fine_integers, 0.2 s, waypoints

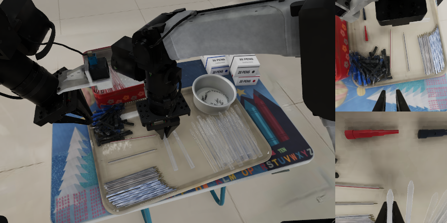R 239 20 31, -10 -4 -99, 24 -97 1, 9. L 232 177 111, 7 -49 -87, -99 -17 1, 16. Camera -73 44 497, 63 -6 -78, -6 -100 3
23904,1954,3089,30894,3802,-1603,936,23154,17729,11076,20990,-17685,5442,1642

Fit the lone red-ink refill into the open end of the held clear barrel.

24519,408,5984,31301,11,-1533,616,23261,17435,10788,20991,-17694,5465,1570
